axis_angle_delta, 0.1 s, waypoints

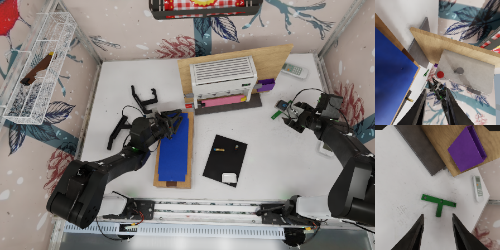R 382 -335 75, 61 25 -75, 74 -51 44, 49. L 349 105 134, 70 -68 -23, 35 4 93, 35. Camera 0 5 853, 39 8 -92, 3 -100 -8

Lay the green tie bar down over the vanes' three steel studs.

right position: -0.8 -2.8 -1.4; rotation: 0.91 0.34 -0.23 19.0; gripper: 4.9
left position: -0.1 0.2 0.0; rotation: -0.83 -0.25 0.50 0.1; gripper: 3.6
